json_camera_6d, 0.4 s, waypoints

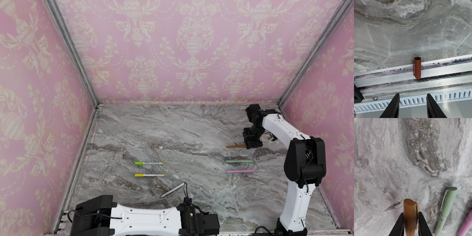R 356 139 974, 1 60 80, 5 80 -60, 17. L 18 436 715, -3 63 78, 98 16 -9, 34. Camera 891, 2 -63 -78
{"right": {"position": [0.356, 0.139, 0.974], "rotation": [0.998, -0.050, 0.025, 0.055, 0.802, -0.595], "gripper": 0.017}, "left": {"position": [0.018, 0.436, 0.715], "rotation": [0.181, -0.759, 0.626, 0.983, 0.162, -0.088], "gripper": 0.034}}

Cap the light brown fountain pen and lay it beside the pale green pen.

{"right": {"position": [0.350, 0.150, 0.974], "rotation": [1.000, 0.000, 0.027, 0.017, 0.780, -0.625], "gripper": 0.010}, "left": {"position": [0.021, 0.436, 0.716], "rotation": [0.172, -0.762, 0.624, 0.985, 0.148, -0.090], "gripper": 0.033}}
